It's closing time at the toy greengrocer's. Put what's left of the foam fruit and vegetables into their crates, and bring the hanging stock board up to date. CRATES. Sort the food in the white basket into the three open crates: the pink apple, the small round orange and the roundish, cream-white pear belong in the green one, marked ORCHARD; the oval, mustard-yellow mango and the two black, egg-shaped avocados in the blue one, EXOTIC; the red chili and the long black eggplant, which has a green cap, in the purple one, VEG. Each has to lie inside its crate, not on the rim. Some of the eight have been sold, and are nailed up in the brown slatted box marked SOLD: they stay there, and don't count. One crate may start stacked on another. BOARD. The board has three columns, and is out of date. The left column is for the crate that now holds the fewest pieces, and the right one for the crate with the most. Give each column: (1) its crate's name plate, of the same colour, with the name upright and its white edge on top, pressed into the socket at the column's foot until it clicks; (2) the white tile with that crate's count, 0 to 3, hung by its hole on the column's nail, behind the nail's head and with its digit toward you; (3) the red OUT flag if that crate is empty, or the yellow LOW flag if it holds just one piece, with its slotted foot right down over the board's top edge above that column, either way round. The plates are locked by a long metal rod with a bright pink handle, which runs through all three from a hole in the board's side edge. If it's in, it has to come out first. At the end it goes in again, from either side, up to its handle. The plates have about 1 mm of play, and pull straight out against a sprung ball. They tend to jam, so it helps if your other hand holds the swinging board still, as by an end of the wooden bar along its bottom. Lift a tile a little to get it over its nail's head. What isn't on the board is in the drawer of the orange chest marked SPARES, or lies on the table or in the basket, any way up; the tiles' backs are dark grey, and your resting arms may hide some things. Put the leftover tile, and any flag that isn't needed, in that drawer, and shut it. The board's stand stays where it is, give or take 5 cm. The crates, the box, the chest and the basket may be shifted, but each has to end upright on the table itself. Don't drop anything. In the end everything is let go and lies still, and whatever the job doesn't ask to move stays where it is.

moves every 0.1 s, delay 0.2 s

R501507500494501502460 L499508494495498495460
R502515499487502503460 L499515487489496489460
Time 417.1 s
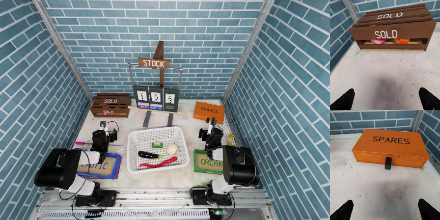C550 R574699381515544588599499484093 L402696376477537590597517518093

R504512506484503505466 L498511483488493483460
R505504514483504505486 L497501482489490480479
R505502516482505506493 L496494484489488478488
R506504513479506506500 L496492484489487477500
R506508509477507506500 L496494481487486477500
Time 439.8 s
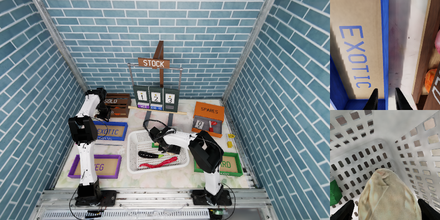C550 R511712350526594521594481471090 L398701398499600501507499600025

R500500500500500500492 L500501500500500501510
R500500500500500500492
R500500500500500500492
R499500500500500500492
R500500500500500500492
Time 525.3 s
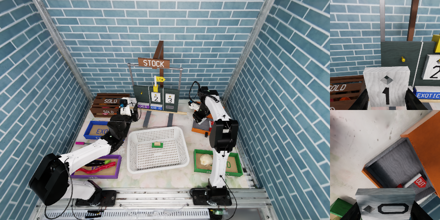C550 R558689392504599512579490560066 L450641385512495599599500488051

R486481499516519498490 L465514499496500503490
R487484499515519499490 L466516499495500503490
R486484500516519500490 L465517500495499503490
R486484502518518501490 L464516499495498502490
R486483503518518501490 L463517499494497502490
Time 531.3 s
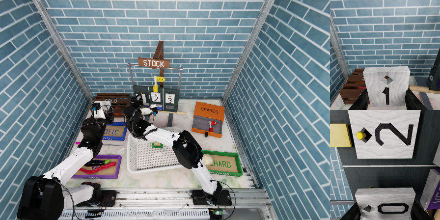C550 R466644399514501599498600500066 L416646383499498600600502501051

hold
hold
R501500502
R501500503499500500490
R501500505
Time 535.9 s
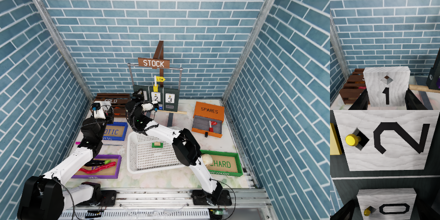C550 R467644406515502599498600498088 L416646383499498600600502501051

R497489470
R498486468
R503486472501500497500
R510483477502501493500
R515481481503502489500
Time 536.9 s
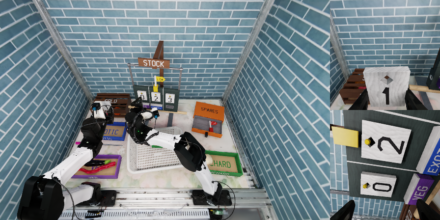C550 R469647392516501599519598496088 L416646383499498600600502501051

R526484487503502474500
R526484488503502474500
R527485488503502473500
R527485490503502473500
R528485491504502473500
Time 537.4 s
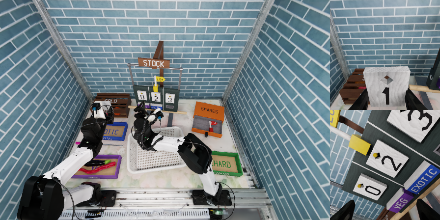C550 R477648387516495599551586496088 L416646383499498600600502501051

R528486491504502473500
R527486491504502473500
R525486491504502473500
R525485491505502474500
R524485491505502473500
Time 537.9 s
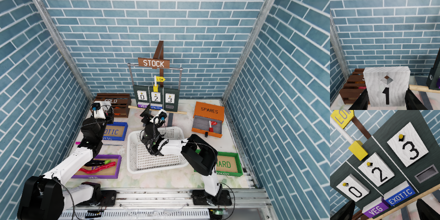C550 R487649383518490598578562492088 L416646383499498600600502501051

R524486491505502473500
R524485491505502473500
R523486492506502473500
R522486493506502473500
R523487499505503475500
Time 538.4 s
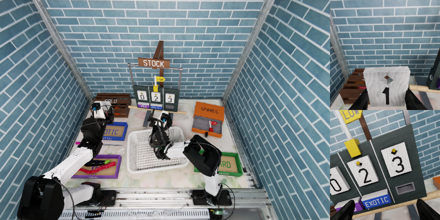C550 R496651381517483597594531488088 L416646383499498600600502501051

R525487503505504478500
R519482513505502486500
R512480520505500492500
R504478524504497497500
R499478525504496499500
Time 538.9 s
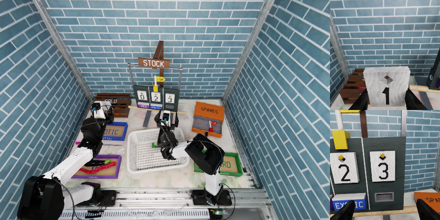C550 R506651383519477596598503482088 L416646383499498600600502501051

R496483521503495499500
R495488517502495499500
R494492515501495499500
R494493515501496500500
R495494514501496500500
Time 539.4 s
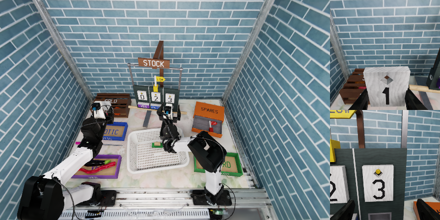C550 R508646391519474595598502481088 L416646383499498600600502501051

R495497513500496500500
R495499513500496500500
R494499513500496500500
R495498513500496500500
R495499510500496501500
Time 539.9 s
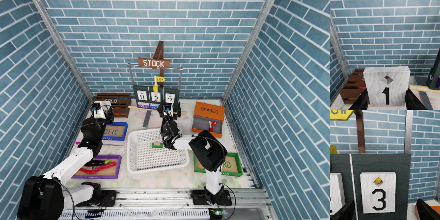C550 R508644395518474595598502481088 L416646383499498600600502501051

R495499508500497501500
R494499505501497501500
R494499505501497501500
R495500504501497501500
R495499504501497501500
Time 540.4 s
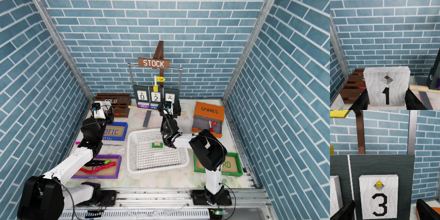C550 R508643397518474595598501482088 L416646383499498600600502501051

R496498503
R498499502
hold
hold
hold
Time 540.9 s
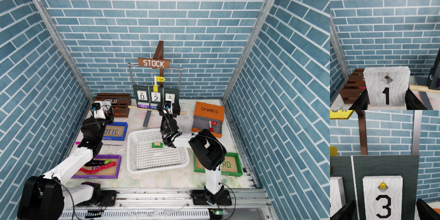C550 R507643397516473595599502484088 L416646383499498600600502501051

hold
R500502502
R499503504501500500500
R499503504
hold
R501496499
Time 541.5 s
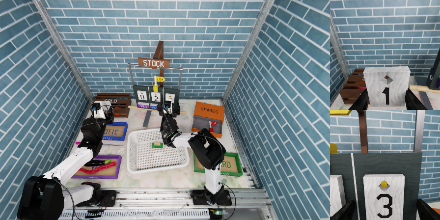C550 R507645398515474595599502485088 L416646383499498600600502501051

R501493498
R501493498503500502500
R501493498
R501494498
R501497499
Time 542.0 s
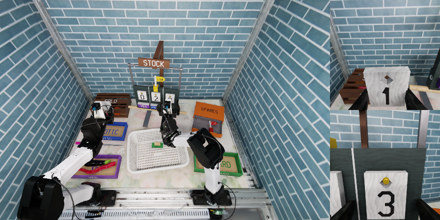C550 R507645399515474595599502485088 L416646383499498600600502501051

hold
hold
hold
hold
R500501500499500499460
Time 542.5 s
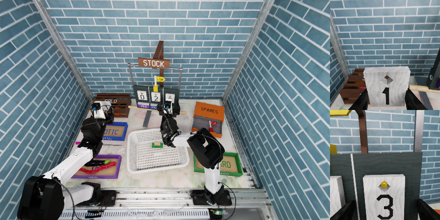C550 R507644398515472595599503485088 L416646383499498600600502501051

R500501500499500499460
R500500500499500499460
R500500500499500499460
R500501500499500499460
R500501500499500499460
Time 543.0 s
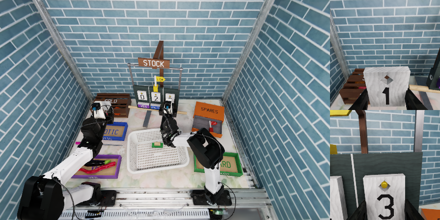C550 R507644398515472595599503485051 L416646383499498600600502501051

R499496499500500500490
R498492499
R498492498
R499492497
R499494494
R499495491
R500495490
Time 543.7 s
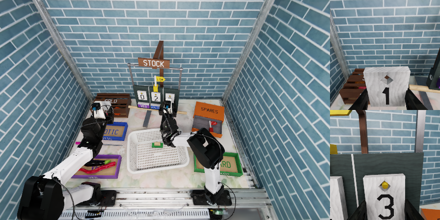C550 R507644399515472595599503485051 L416646383499498600600502501051

R500495490
R501495491
R501496492
R501496492
R502496492
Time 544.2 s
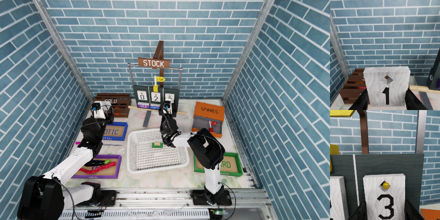C550 R506644398515472595599502485051 L416646383499498600600502501051

R501496494
R501496496
R501497498
hold
hold
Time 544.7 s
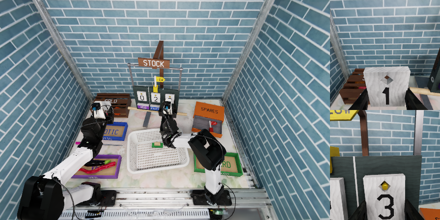C550 R506643396515473595599502485051 L416646383499498600600502501051

hold
hold
hold
hold
R500500499
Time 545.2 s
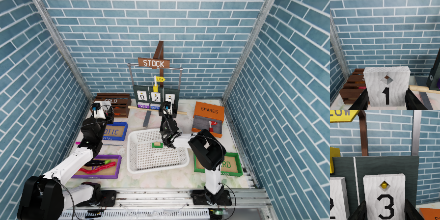C550 R507643396516473595599503484051 L416646383499498600600502501051

R500501499500501499490
R499501497
R499501495
R499501494
R500501494
R499500490
R499500485
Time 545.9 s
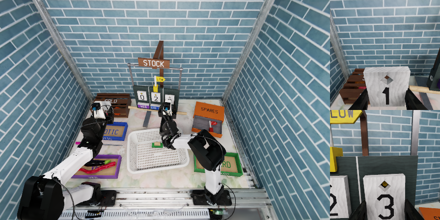C550 R506643395516472595599502484051 L416646383499498600600502501051

R497500475
R496500468
R502506476495501496490
R509512487492501492490
R514518496488502487490
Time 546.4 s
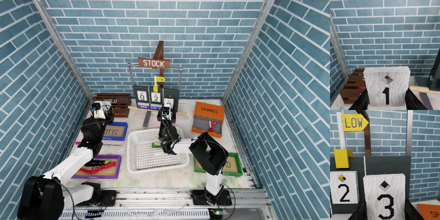C550 R504642386514472595599502486051 L416646383499498600600502501051

R513525501485501484490
R520532506481501481490
R527537509478501480490
R532539511475500481490
R532541511474499483490
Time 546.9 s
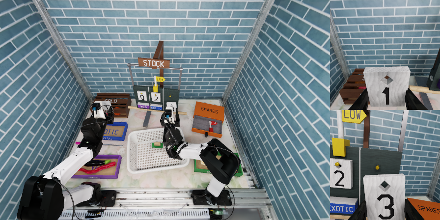C550 R511645381513481597598488485051 L416646383499498600600502501051

R531545511472498485490
R531549510470498486490
R531551508469498488490
R532550507468499491490
R532544507468500495490
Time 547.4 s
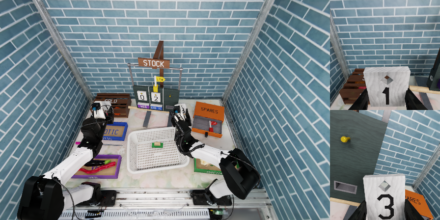C550 R525653385514504599594468488051 L416646383499498600600502501051

R533537508468501498490
R532533506469502502490
R532533504469503503490
R529535502468504505490
R527537503468505507490
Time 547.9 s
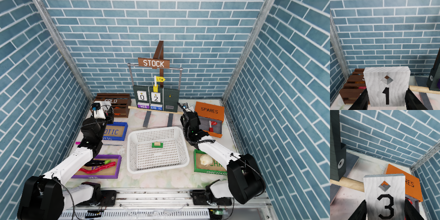C550 R540664389517536592592461498051 L416646383499498600600502501051

R524543503467505508490
R522546501466505509490
R520545500466506510490
R518543500467506512490
R517542499468507513490
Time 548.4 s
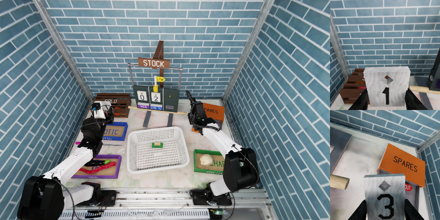C550 R551672393518564575595469504051 L416646383499498600600502501051

R517543497469508514490
R516543497470509515490
R515543497471510516490
R515543497474510515490
R513542495478509512490
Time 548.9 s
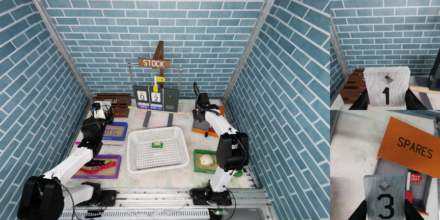C550 R558683398512585551599484503051 L416646383499498600600502501051

R511539493481507510490
R509534493484506508490
R506525494487505506490
R505523493490504504490
R503522492491503503490
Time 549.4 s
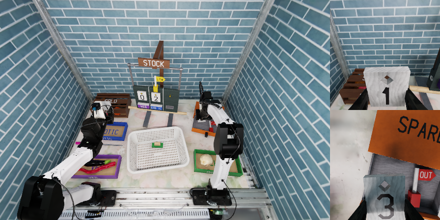C550 R563694400505593535600496496051 L416646383499498600600502501051

R503524492492503502490
R503526492492503502490
R504529492492503502490
R504531491491503502490
R504531491491503501490
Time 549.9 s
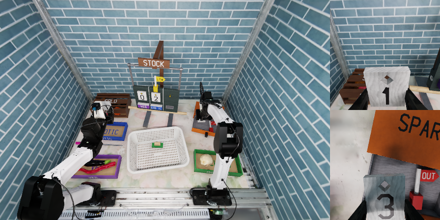C550 R563695400504594535600497496051 L416646383499498600600502501051

R504528491492503501490
R504524491492503501490
R504522491492503501490
R504520491492503501490
R504520491492503501490
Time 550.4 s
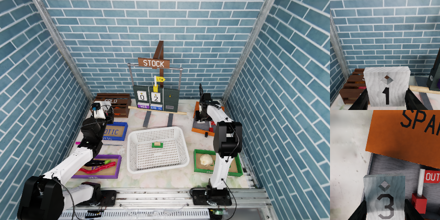C550 R563698400504594534600498496051 L416646383499498600600502501051

R505520491492503501490
R504518491493502501490
R503512492494501501490
R501505494496501501490
R499501496
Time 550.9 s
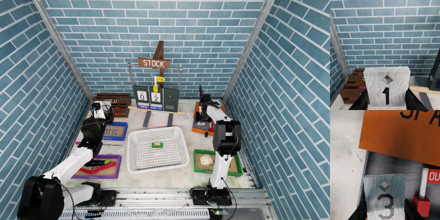C550 R564702399504595530600498494051 L416646383499498600600502501051

R499500498
hold
R500498502
R500498502
R500498502
